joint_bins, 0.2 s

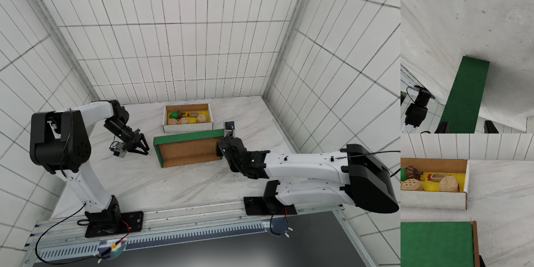R joints 60 59 22 7 49 23, 263 -153 145, 94 3 -33, 3 -100 0, 8. L joints -2 104 75 -78 35 -91, 262 198 102, -26 -57 -78, 95 -1 -30, 29. Camera -164 -1 675, 66 -7 -75, -11 -99 0

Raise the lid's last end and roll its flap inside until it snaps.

127 127 128 127 127 127 0 128 128 128 128 129 128 81
